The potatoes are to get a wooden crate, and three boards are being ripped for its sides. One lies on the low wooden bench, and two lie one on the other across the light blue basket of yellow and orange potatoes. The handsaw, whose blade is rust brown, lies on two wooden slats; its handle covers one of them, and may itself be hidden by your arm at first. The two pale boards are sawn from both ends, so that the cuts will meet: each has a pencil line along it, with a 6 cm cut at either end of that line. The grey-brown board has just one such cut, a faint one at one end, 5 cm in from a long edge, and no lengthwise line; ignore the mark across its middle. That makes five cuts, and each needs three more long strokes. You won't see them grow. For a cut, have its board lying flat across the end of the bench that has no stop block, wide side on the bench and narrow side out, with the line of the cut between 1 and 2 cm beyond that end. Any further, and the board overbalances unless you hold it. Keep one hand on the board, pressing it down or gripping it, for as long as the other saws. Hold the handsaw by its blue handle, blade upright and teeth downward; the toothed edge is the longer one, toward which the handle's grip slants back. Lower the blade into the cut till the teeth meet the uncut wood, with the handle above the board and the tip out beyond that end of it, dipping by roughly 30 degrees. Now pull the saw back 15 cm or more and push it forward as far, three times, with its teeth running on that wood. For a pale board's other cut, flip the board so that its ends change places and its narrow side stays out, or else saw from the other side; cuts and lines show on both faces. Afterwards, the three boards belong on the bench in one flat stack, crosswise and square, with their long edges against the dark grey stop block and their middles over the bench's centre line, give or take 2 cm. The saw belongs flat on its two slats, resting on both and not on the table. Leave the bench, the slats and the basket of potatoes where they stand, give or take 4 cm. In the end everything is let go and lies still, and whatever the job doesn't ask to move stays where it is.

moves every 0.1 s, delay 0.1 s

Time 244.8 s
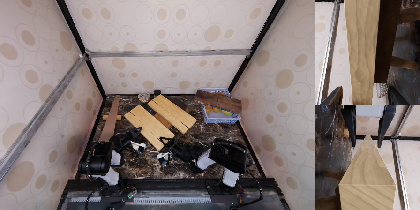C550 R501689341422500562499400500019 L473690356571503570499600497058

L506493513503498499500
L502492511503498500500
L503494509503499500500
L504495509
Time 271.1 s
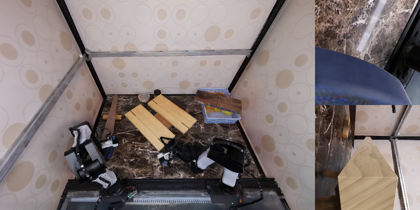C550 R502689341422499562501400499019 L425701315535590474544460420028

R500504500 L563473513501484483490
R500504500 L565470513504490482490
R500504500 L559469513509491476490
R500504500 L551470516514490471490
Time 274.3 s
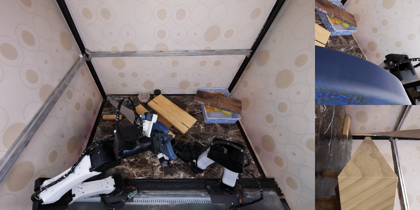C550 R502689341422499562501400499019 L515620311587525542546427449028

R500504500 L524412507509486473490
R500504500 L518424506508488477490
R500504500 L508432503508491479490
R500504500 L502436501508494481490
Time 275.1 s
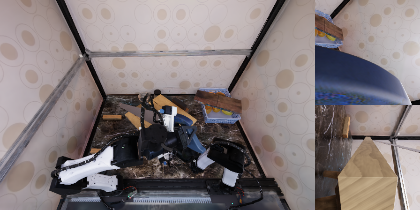C550 R502689341422499562501400499019 L532609313585517551543423454028

R500504500 L484450500509498485490
R500504500 L484450500509498485490
R500504500 L485454499509498486490
R500504500 L487462498508499489490
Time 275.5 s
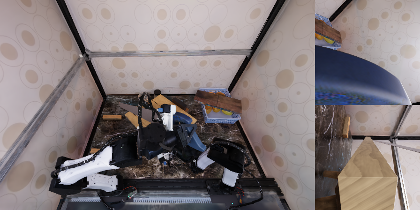C550 R502689341422499562501400499019 L530603313584510553539422452028

R500504500 L491474498506499492490
R500504500 L497487499503500496490
R500504500 L503499499
R500504500 L506506499
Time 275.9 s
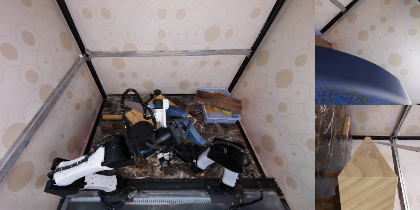C550 R502689341422499562501400499019 L526595313584499555533421448028

R500504500 L506507499499502502490
R500504500 L506507499
R500504500 L505506499
R500504500 L504506499
R500503500 L503504499
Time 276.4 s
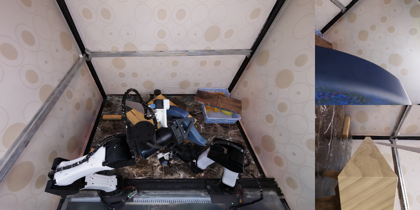C550 R502689341422499562501400499019 L527596313584500554534422448028

R500504500 L501503499
R500504500 L501503500
R500504500 L500503500
R500504500 L500503501
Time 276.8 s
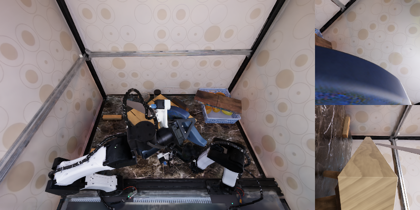C550 R502689341422499562501400499019 L528596313584500554533422448028

R500504500 L500503501
R500504500 L500506501
R500504500 L499509500499501499490
R500504500 L498514501498502500490
R500504500 L496515501
R500504500 L493510503498501497490
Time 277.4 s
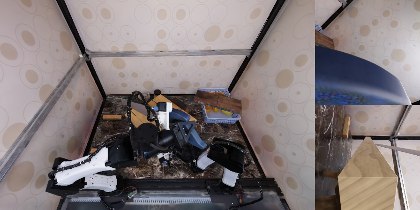C550 R502689341422499562501400499019 L529602312586505551536422448028

R500504500 L491507504499501496490
R500504500 L490501505500499494490
R500504500 L489496506501498492490
R500504500 L493502503501498492490
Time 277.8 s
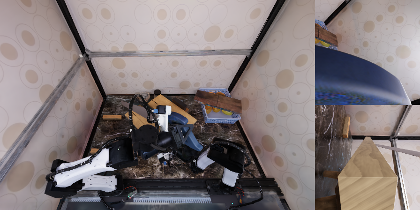C550 R502689341422499562501400499019 L528607314586506551536422449028

R500504500 L496509500501498492490
R500504500 L498515498500498494490
R500504500 L500516496500499495490
R500504500 L500510495500500495490
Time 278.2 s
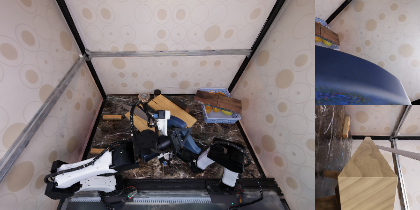C550 R502689341422499562501400499019 L528616313586507551537423448028

R500504500 L498505495498501494490
R500504500 L495498500497501492490
R500504500 L492495504497500491490
R500504500 L491494508497500491490
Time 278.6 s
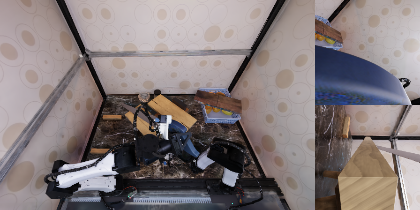C550 R502689341422499562501400499019 L528620313586507550538425446028

R500504500 L491495510496501491490
R500504500 L491495510496501491490
R500504500 L491496509496501492490
R500504500 L491497508496502492490
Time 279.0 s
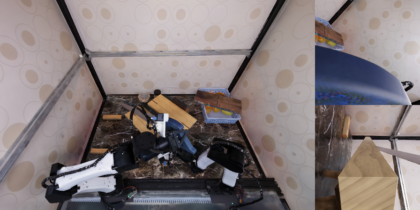C550 R502689341422499562501400499019 L526622316586506550536423448028

R500504500 L490495509499501493490
R500504500 L489493510501501493490
R500504500 L489491509501501493490
R500504500 L490491508501501493490
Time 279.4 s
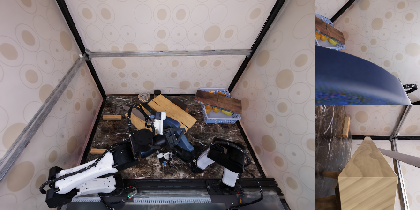C550 R502689341422499562501400499019 L524624321586507550536422449028

R500504500 L491492508501501493490
R500504500 L491492507502501493490
R500504500 L491492508502502493490
R500504500 L491491507502502493490
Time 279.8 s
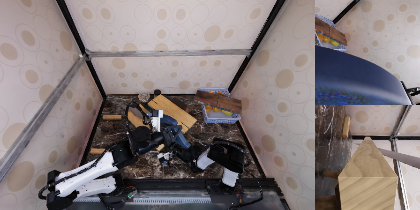C550 R502689341422499562501400499019 L521626324586507551536422450028

R500504500 L491491507502502493490
R500504500 L491490506502502492490
R500504500 L491489506503502492490
R500504500 L492492504502504493490
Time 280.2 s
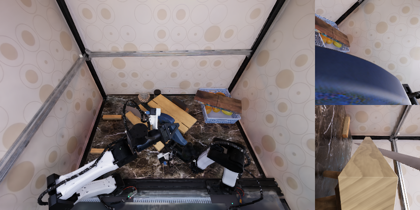C550 R502689341422499562501400499019 L518628329585507552537421450028

R500504500 L494495502501505494490
R500504500 L489488504502505494490
R500504500 L485481505503504493490
R500504500 L482480504504503492490
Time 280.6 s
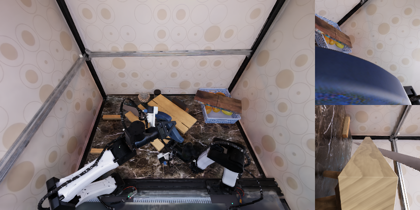C550 R502689341422499562501400499019 L515629333585507552536421451028

R500504500 L481481501505503492490
R500504500 L484487500505502494490
R500504500 L487493502504500495490
R501504500 L492499502502500497490
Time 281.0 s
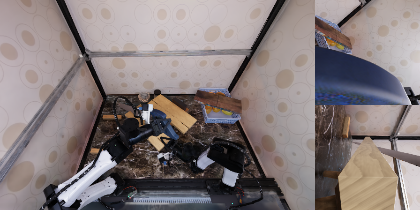C550 R502689341422499562501400499019 L510629335586506550534420451028

R500504500 L494504503501499498490
R500504500 L495499502501499497490
R500504500 L495497502501498497490
R500504500 L495494501501498496490
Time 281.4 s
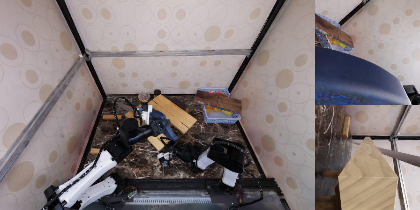C550 R502689341422499562501400499019 L510632335586507550535421450028

R500504500 L495494501501498496490
R500504500 L496494501501498496490
R500504500 L496494501501498496490
R500504500 L496494501500498496490
R500504500 L497494501500499497490
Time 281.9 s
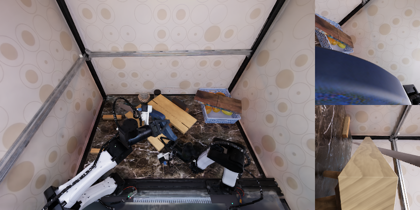C550 R502689341422499562501400499019 L509632335586506550535421450028

R500504500 L498495501
R500504500 L499496500
R500504500 L500498500
R500504500
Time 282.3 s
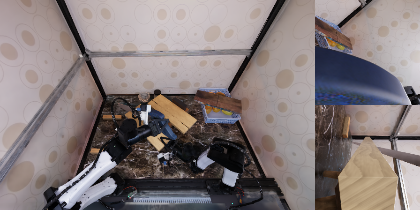C550 R502689341422499562501400499019 L509631336586504551533420450028

R500504500
R500504500
R500504500 L502501497500500499490
R500504500 L503502495501499499490
R500504500 L501505498499498498490
R500504500 L499507501497497499490
R500504500 L503506500495494500490
R500504500 L507505498494492501490
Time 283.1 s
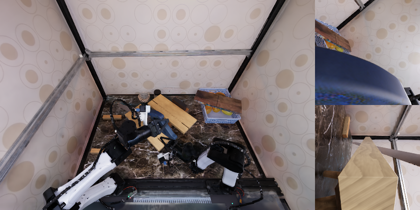C550 R502689341422499562501400499019 L509630335585501553532420449028

R500504500 L517500487494492503490
R500504500 L523493479494492503490
R500504500 L531487471493493504490
R500504499 L535487469493494505490
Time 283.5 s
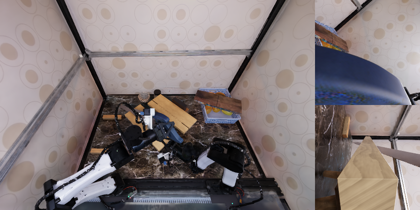C550 R502689341422499562501400499019 L517624326584500554533421449028

R500504500 L537489468494495506490
R500504500 L538490466495495506490
R500504500 L538489464495497505490
R500504499 L538487463496498505490
